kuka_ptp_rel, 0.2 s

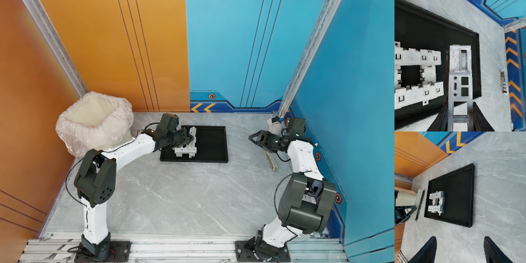R joints -20 92 71 -37 -46 6, 399 -317 185, 59 55 -59, 5 -75 -66, 58. L joints -32 115 89 -17 15 -45, 447 -21 136, 46 -59 -66, -6 -77 64, 27. Camera -122 -57 871, 64 0 -77, 0 -100 0

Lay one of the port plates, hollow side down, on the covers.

R: PTP_REL {A1 -2.34, A2 2.09, A3 2.48, A4 -3.40, A5 2.79, A6 -6.64}
R: GRIP(59.5)
L: PTP_REL {A1 -1.33, A2 1.87, A3 3.48, A4 -3.74, A5 -4.14, A6 1.16}
L: GRIP(20.3)
